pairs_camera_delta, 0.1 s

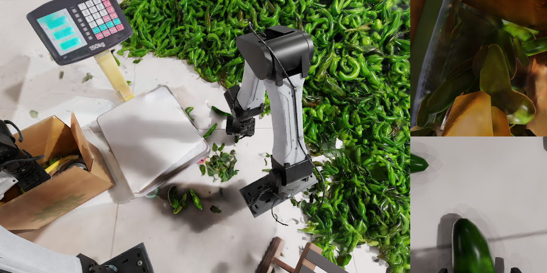R 131 -19 881, 5 25 97, 99 11 -7, 45. L -517 128 676, -26 47 84, -75 -65 13, 63. Camera 830, -1 -38 -93

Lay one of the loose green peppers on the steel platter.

R: position x=-2 y=-5 z=+7 rotation rx=+1.1 ry=-1.3 rz=+0.0 grip=-9 | L: position x=-4 y=-24 z=-45 rotation rx=+0.6 ry=-0.3 rz=+1.6 grip=+1
